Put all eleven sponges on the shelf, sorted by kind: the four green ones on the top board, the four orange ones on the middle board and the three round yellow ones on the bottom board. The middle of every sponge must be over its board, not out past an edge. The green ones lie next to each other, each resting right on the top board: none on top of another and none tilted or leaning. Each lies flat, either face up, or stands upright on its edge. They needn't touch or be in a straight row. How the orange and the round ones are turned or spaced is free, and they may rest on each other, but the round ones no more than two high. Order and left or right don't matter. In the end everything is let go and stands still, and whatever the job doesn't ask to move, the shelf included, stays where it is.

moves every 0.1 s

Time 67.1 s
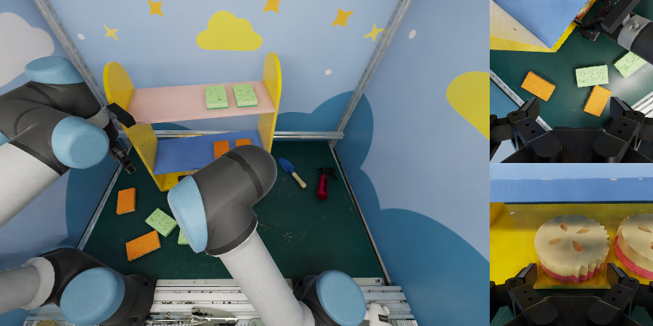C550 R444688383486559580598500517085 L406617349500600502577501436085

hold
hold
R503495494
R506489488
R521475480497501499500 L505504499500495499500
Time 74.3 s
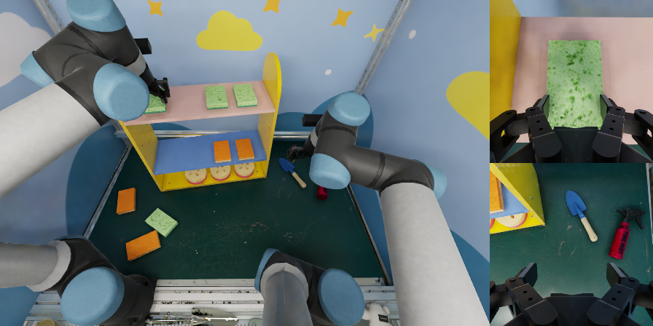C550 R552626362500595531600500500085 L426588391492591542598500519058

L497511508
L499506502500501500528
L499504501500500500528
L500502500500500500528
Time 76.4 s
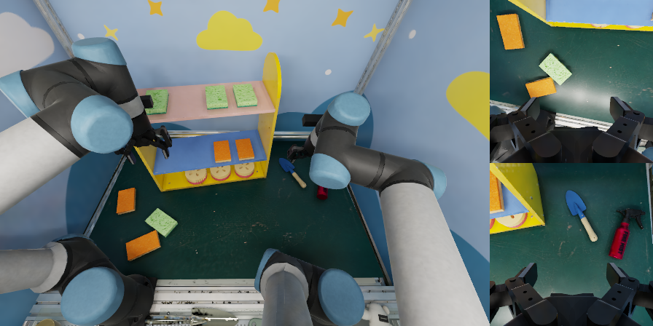C550 R552626362500595531600500500085 L428612346502599488597500523085

L462559467488501497500
L456559480496501499500
L453560487500500500500
L450559497507499502500
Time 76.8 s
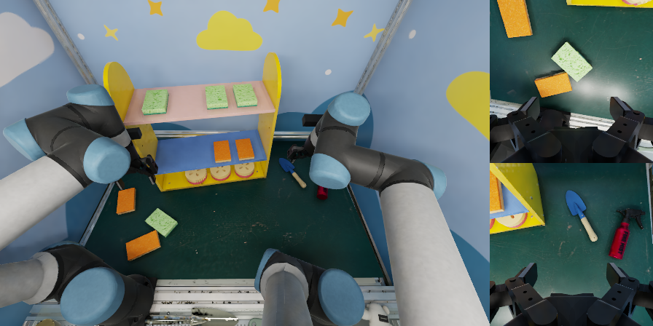C550 R552626362500595531600500500085 L413634339504598483598500522085

L449558501510499502500
L448557507515498503500
L448557510517497504500
L448556513520496505500
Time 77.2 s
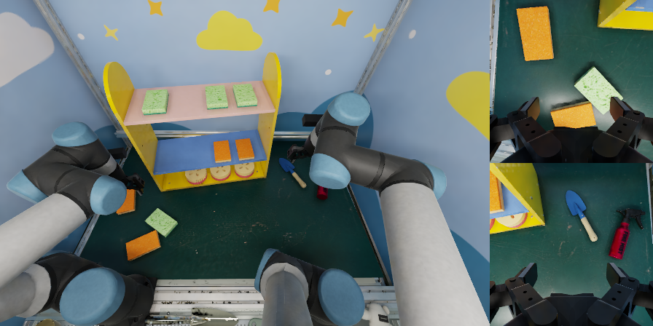C550 R552626362500595531600500500085 L394655341500600502597500525085

L449555515521496506500
L453552515520496506500
L457550514518496506500
L468542510513497504500
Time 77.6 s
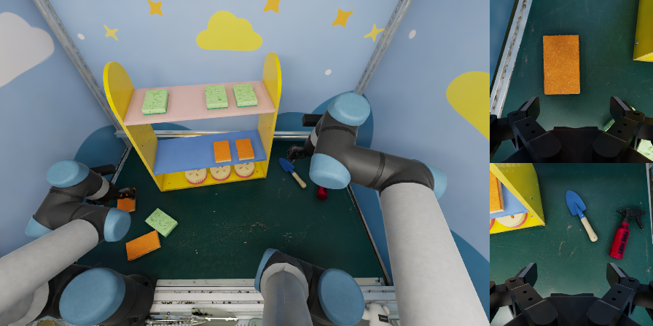C550 R552626362500595531600500500085 L378673347492596526596500529085

L477535506510498503500
L488523503505499502500
L493517501
L497508500
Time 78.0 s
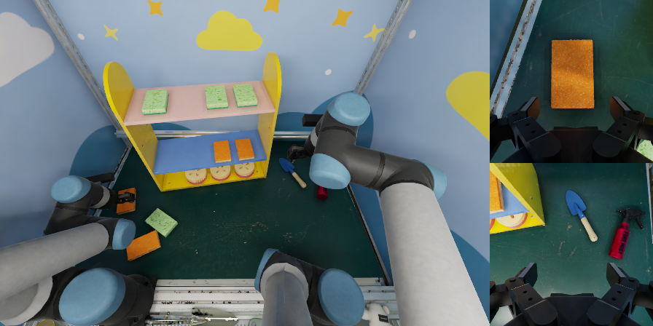C550 R552626362500595531600500500085 L373681349490594533595500530085

L499505499
hold
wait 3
L499506500
L498511502
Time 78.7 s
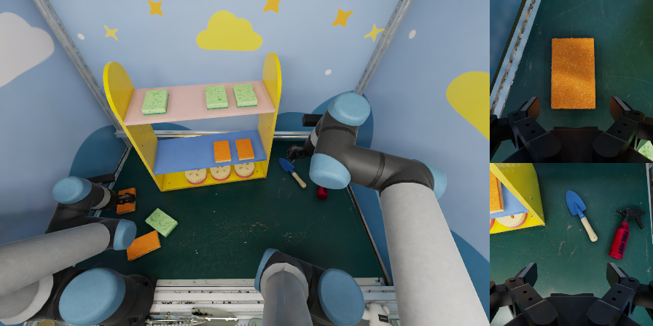C550 R552626362500595531600500500085 L373683349490594533595500530085

L497519503
L497523504
L498523504
L499520504
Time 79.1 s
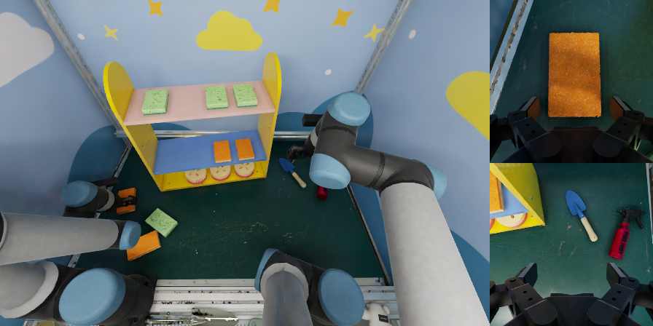C550 R552626362500595531600500500085 L372690350489594533595500530085

L499513502
L499509501
L499503500500500500460
L500502500500500500460
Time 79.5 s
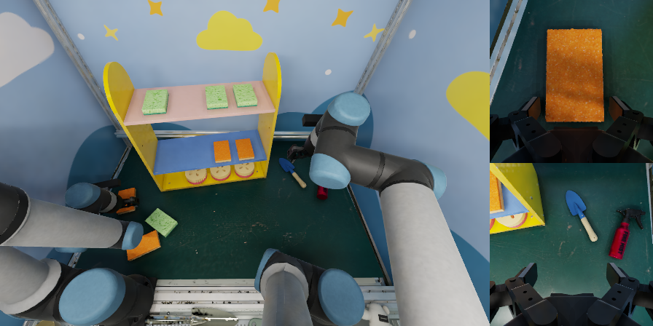C550 R552626362500595531600500500085 L372693351489594533595500530075

L500500500500500500460
L500500500500500500460
L500500500500500500460
L500500500500500500460
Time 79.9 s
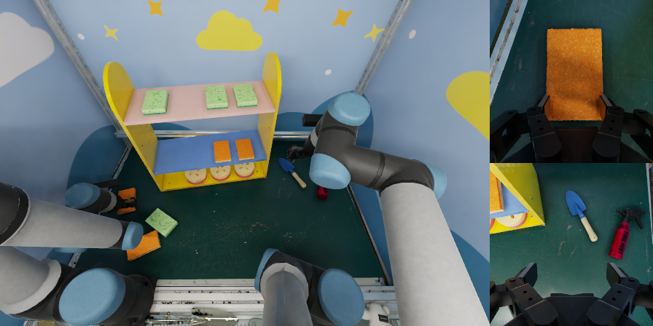C550 R552626362500595531600500500085 L372694351489594533595500530056

L500500500500500500460
L501494500
L502487500
L511476502501493500490
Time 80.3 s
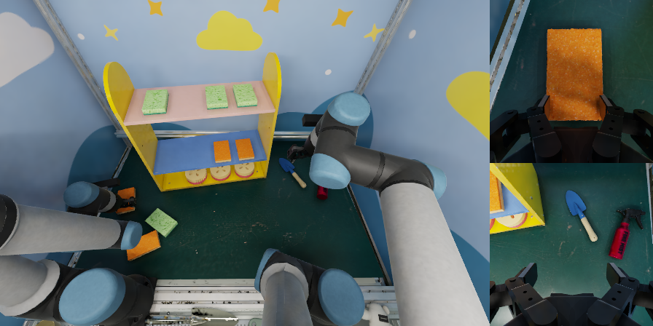C550 R552626362500595531600500500085 L372691350489594532595500531056

L521470503502486500490
L535471504504477501490
L543478504504473502490
L550483503505471503490
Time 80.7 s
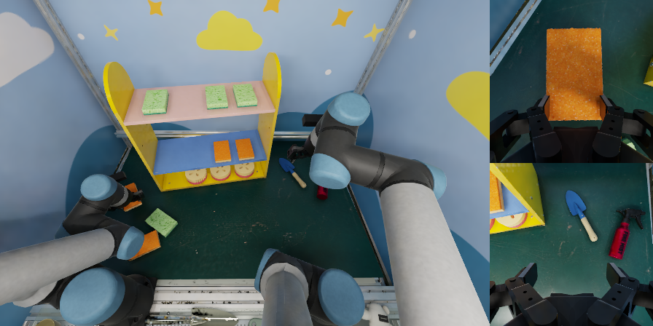C550 R552626362500595531600500500085 L385682351478593531583501556056

L551485501505472504490
L555482498506474505490
L559479496506475505490
L564470494506482505490
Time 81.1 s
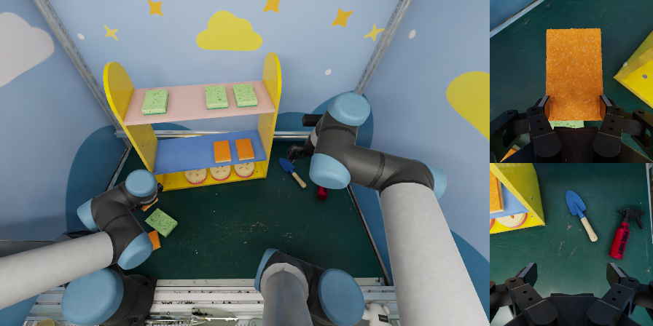C550 R552626362500595531600500500085 L404676349463589527560501580056

L565465493506488506490
L560460498505501505490
L554459504504509504490
L542462518502521502490
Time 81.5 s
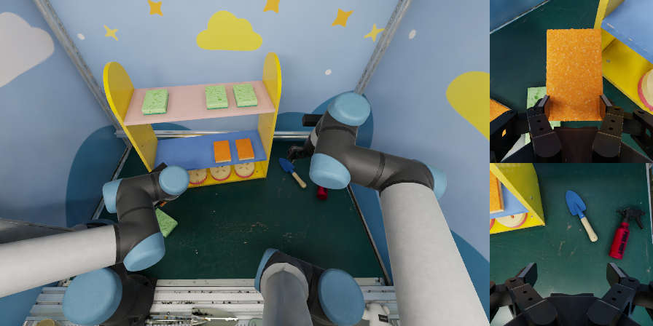C550 R552626362500595531600500500085 L425662349458585532561500579056

L534466528501526500490
L518474541498532498490
L510478548496532497490
L499485550495530497490
